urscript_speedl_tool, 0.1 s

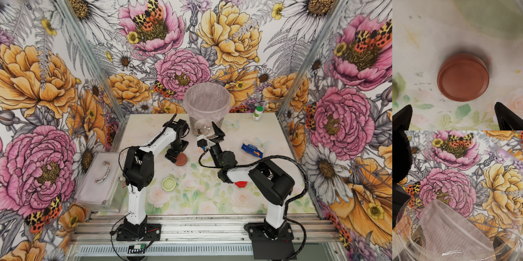R 42 625 508, -35 -40 84, 80 -60 5, 84. L -113 833 476, 0 100 -1, 50 1 86, 95. Camera 909, -1 78 62, 100 1 0

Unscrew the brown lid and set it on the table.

speedl(in_tool([-0.075, -0.086, -0.090, -0.02, -0.44, 0.46]), a=5) # right
rq_move(74) # right
speedl(in_tool([0.000, 0.000, 0.000, 0.00, 0.00, 0.00]), a=5) # left
rq_move(0) # left
